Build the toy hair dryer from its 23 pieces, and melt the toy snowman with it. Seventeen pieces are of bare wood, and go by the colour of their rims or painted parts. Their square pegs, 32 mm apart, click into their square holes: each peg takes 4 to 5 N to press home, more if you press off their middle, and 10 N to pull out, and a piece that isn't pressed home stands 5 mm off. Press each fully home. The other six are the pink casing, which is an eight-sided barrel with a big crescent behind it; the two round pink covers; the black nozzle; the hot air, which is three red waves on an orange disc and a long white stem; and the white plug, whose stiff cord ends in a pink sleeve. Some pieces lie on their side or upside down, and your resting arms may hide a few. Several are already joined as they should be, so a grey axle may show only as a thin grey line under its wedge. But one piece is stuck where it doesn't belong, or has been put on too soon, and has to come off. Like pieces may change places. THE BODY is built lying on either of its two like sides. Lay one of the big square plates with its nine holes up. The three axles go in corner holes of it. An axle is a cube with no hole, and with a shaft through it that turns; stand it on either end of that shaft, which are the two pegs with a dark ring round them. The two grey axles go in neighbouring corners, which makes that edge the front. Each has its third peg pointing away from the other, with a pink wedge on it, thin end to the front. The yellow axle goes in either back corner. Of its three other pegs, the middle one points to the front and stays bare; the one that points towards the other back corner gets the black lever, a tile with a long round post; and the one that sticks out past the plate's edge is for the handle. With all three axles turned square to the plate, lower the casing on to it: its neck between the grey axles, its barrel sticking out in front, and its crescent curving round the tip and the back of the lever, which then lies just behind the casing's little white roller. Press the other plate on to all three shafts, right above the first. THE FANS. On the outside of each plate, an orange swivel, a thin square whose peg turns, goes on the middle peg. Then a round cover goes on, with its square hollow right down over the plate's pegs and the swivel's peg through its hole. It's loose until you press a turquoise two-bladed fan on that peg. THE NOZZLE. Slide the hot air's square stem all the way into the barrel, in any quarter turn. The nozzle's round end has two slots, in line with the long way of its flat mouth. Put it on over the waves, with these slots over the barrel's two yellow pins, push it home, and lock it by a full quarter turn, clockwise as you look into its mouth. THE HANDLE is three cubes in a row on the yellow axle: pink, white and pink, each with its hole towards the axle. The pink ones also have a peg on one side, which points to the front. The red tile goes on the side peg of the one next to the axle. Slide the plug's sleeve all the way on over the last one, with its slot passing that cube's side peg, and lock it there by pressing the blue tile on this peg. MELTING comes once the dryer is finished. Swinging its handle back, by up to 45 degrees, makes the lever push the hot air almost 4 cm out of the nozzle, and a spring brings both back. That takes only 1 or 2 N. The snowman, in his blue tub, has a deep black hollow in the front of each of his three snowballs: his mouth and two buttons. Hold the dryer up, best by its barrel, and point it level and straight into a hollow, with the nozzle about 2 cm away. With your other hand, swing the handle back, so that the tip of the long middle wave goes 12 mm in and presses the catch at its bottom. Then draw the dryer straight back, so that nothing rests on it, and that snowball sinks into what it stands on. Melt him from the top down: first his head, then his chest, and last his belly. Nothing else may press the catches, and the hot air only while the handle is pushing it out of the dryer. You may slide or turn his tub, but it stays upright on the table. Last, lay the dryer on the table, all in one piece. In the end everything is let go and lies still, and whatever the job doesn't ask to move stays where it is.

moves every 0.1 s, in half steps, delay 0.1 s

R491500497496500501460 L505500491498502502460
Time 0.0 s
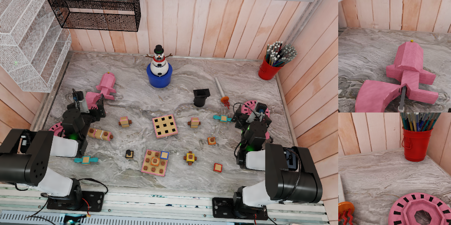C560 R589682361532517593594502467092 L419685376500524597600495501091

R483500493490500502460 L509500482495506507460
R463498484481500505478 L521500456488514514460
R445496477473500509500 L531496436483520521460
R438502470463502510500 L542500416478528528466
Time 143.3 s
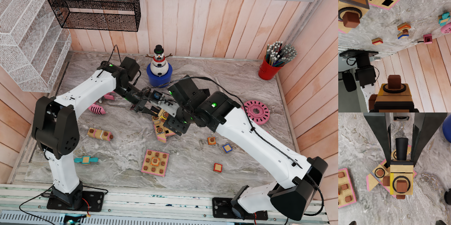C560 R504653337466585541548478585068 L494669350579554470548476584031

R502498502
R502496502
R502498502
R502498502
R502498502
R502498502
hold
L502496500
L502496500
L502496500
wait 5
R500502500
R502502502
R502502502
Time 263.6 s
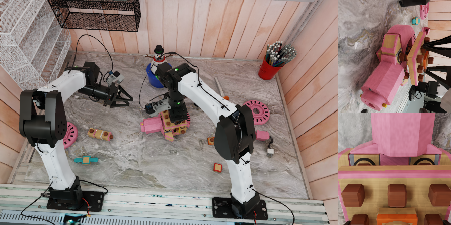C560 R508684355498600501478499598077 L463680369589545493544411492043

hold
hold
hold
hold
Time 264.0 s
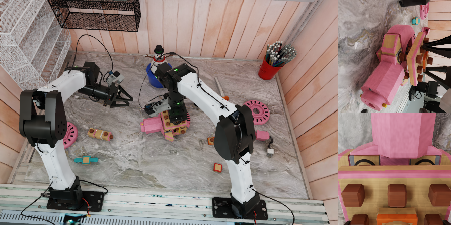C560 R508685355498600500478499598077 L463680369589545493544411492043

R500496498
R498494498
R498492500
R498492500
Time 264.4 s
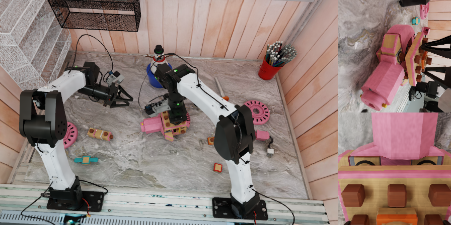C560 R507685354498600500479499598077 L463680369589545493544411492043

R500492500
R500492500
R500492500
R500492500
R500492500
R500492500
R500494500
R500496500
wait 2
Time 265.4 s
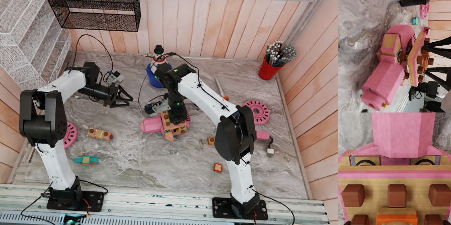C560 R507684354497600501479498598077 L463680369589545493544411492043

hold
R500510500498500498490
R498516498
R498524498493500497490
R500532498493500495490
R500538500491500493490
R500544500488500492490
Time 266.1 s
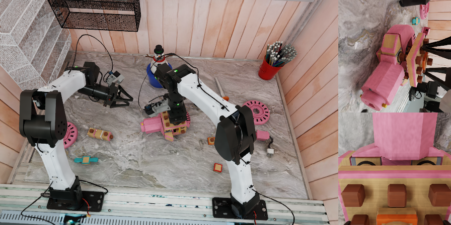C560 R507685354497600501479499598077 L463680369589545493544411492043

R500544498488500492490
R500540500491500493490
R500522498493500497490
R500512498495500497490
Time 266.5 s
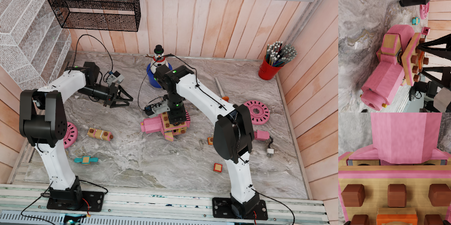C560 R507687354498600499479500598077 L463680369589545493544411492043

R500514498
R500514498
R500514500
R500514498
R500514498
R500514498
R500514500
R500514498
R500514498
R500514500
R500514498
R500514498
R500514500
R500482500502500502490
R500452500510500508490
R500448500512500508490
R500446500512500508490
R500486500502500502490
R500528500493500495490
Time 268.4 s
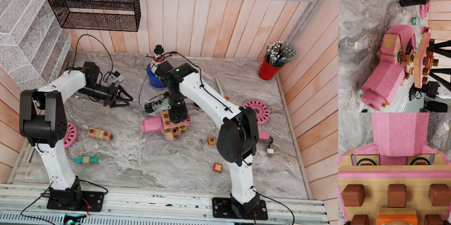C560 R507681354495600504479495598077 L463680369589545493544411492043

R500534500491500493490
R500534500491500493490
R500526500493500495490
R500518500
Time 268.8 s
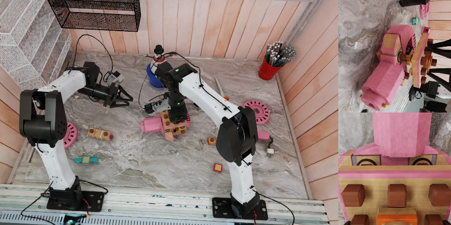C560 R507682354496600503479497598077 L463680369589545493544411492043

R500516500
R500516500
R500516500
R500516500
R500516500
R500516500
R500516500
R500516500
R500512500
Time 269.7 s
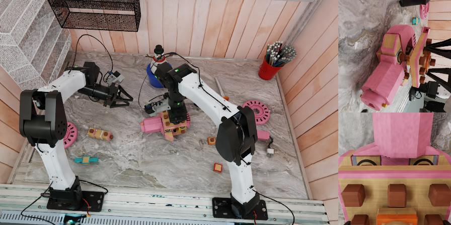C560 R507683354497600502479498598077 L463680369589545493544411492043

R500506500
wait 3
R498500502
R496500503502502500490
R496500503
R497500505
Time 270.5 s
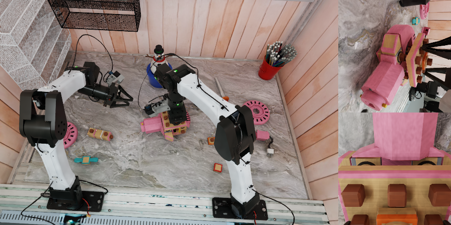C560 R507685354497600500479499598077 L463680369589545493544411492043

R499500504
R501500504
R503500504
hold
hold
R501500504
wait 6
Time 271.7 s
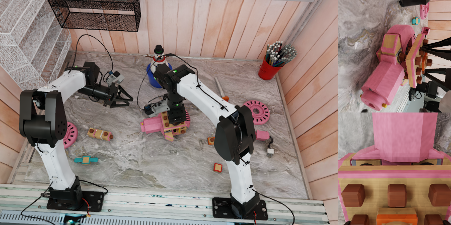C560 R507685354497600501480499598077 L463680369589545493544411492043

hold
hold
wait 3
R502508500498500498490
R502516500496500499490
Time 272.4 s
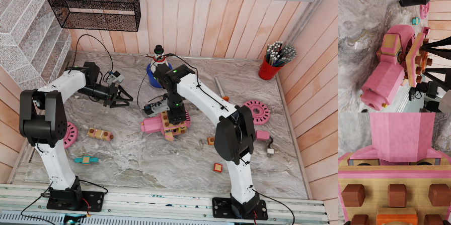C560 R507685354497600502480498598077 L463680369589545493544411492043

R502522498493500497490
R502530498491500495490
R502534498491500495490
R502534498491500495490
R504532497491500495490
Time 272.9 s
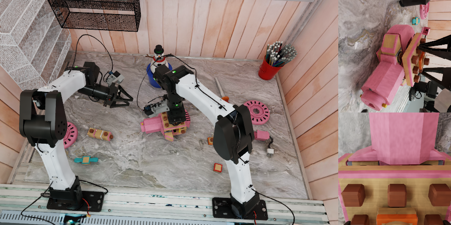C560 R507686354498600500480499598077 L463680369589545493544411492043

R502530498491500495490
R502524498493500497490
R502516498
R502516498
R502516498
R502516498
R502516498
R502516498
R502516498
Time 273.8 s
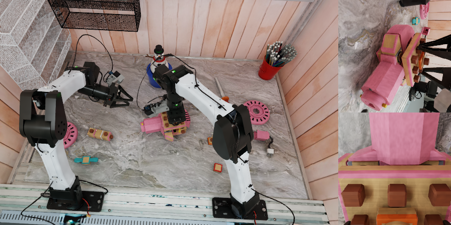C560 R507686354499600500480500598077 L463680369589545493544411492043

R502516498
R502516498
R501516496
R499516496
R499516496
R501516496
R502516498
R500484498505500505490
R500454498512500510490
R500450498512500510490
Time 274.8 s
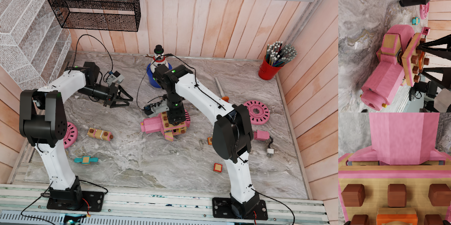C560 R507686354499600500480500598077 L463680369589545493544411492043

R500446498512500510490
R500468498507500507490
R500488498503500504490
R500488498
R500486498
R500486498
R498486498
R498486498
R498486498
R500486498
R500486498
R500486498
R500486498
R500486498
R498486498
R497488496
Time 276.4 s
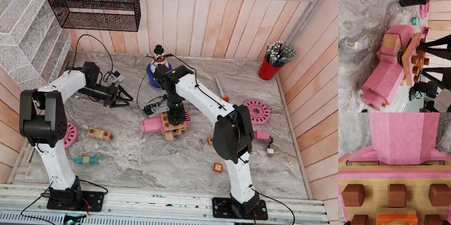C560 R507686354499600500480500598077 L463680369589545493544411492043

R498488498
R500488498
R500488498
R500470498505500505490
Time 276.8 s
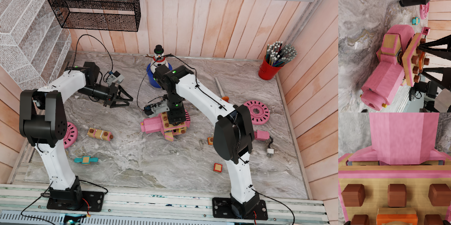C560 R507686354498600500480499598077 L463680369589545493544411492043

R498452498510498508490
R498446498512498510490
R498440498512500510490
R498466500507500505490
R498496502500500500490
R498502502
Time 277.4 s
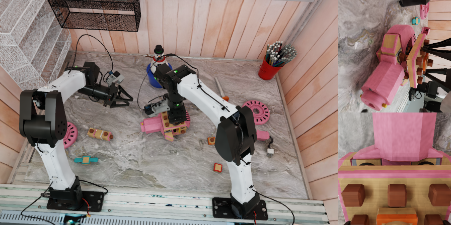C560 R507684354497600501480498598077 L463680369589545493544411492043

R498504502
hold
R498496502
R498496502
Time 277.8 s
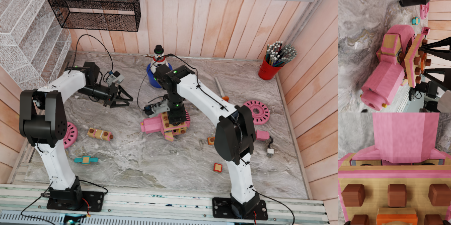C560 R507685354497600501480499598077 L463680369589545493544411492043

R498496502
R498496502
R498496502
R498496502
R498496502
R498496502
R498496502
R498496502
R498496502
R498496502
R505498505
R510500508502498500490
R509500507
R507500505
R507500503
R507498503
R507498503
R506498501
R506498501
R506498501
R507498503
R507498503
R505496503
R505496503
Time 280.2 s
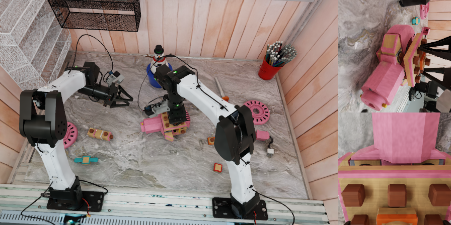C560 R507686354497600501479499598077 L463680369589545493544411492043

R505496503
R505496503
R505496503
R505496503
R504496501
R504496501
R502496502
hold
R504500501500502498490
R506502501
R506500501
R504500501
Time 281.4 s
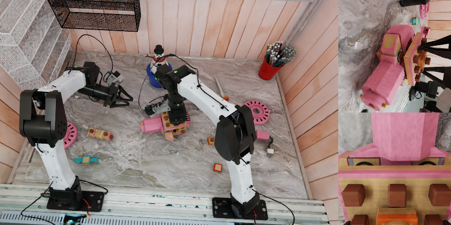C560 R508686354497600501479499598077 L463680369589545493544411492043

R502500500
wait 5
R500510498498500498490
R497518496495500497490
R497526496493500497490
R499534496491500495490
R499532496491500495490
R499530496493500495490
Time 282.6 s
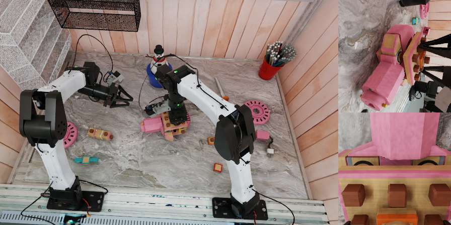C560 R508686354498600500479499598077 L463680369589545493544411492043

R499524496495500497490
R497516496
R497516496
R499516496
R500516498
R500516498
R497516496
R497516496
R497516496
R500516498
R500516498
R500516498
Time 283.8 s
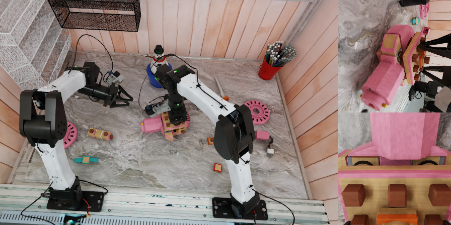C560 R508686354498600500479500598077 L463680369589545493544411492043

R500516498
R500516498
R500516498
R500486498505500505490
R500454500512500510490
R500450500514500510490
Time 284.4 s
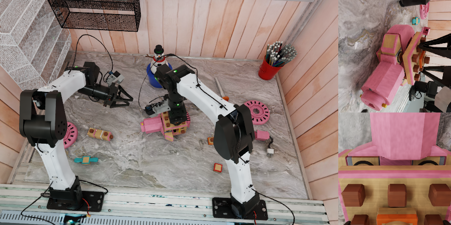C560 R508686354498600500479500598077 L463680369589545493544411492043

R498446498514500510490
R498468498507500507490
R500488500503500504490
R500488500
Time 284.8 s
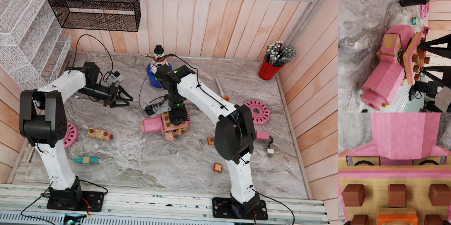C560 R508686354498600500479499598077 L463680369589545493544411492043

R498486500
R498486500
R498486500
R498486498
R498486498
R498486498
R498486500
R498486500
R498486500
R498486498
R498486498
R498488500
R498488500
R498488500
R498468498507500507490
R498450500512500508490
R498446498514500510490
R498442500514500510490
R498470502507500505490
R498504502498500500490
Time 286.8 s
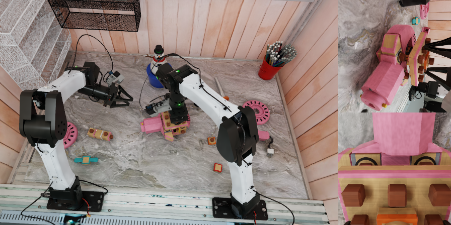C560 R508683354496600503479497598077 L463680369589545493544411492043

R498512502
R498512502
R496506501
R496500501
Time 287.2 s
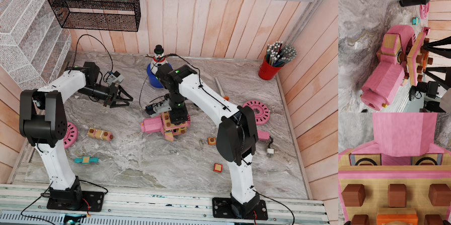C560 R508685354497600502479498598077 L463680369589545493544411492043

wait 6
R494500499
R491500497
R493500497
R494498501
R496498499
hold
R498498498
R498498498
R498498498
R498498498
R497498496
R497498496
R497498496
R497498496
R497498496
R497498496
hold
hold
